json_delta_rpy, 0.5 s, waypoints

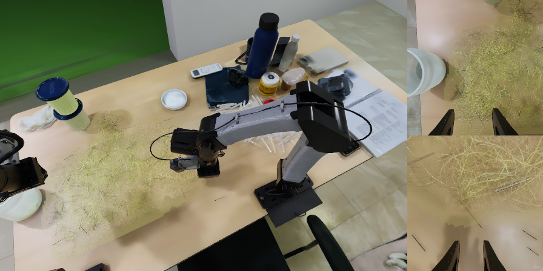R 155 -134 44, 4 1 -100, 95 -31 4, 30. L 265 308 202, 41 -1 -91, -1 -100 1, 46. Camera -107 -8 742, 48 -21 -85, -42 -91 -1

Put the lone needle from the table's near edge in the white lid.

{"right": {"position": {"x": -78.3, "y": -6.9, "z": -7.6}, "rotation": {"roll": -1.3, "pitch": 2.0, "yaw": 13.6}}, "left": {"rotation": {"roll": 0.0, "pitch": -0.1, "yaw": 0.0}}}
